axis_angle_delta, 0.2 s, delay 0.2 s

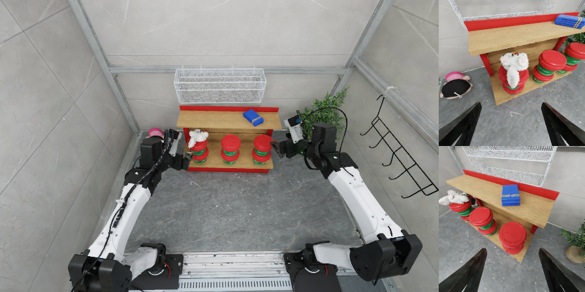R 386 -192 317, 76 47 -45, 52 -86 -2, 81. L 361 210 278, 79 -38 -47, -43 -90 1, 94. Camera -118 64 879, 64 -1 -77, -1 -100 0

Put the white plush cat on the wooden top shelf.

right position: 0.0 0.1 0.6; rotation: -0.17 -0.50 0.85 1.1; gripper: 8.0
left position: 1.5 -0.9 1.3; rotation: -0.21 -0.96 -0.18 2.4
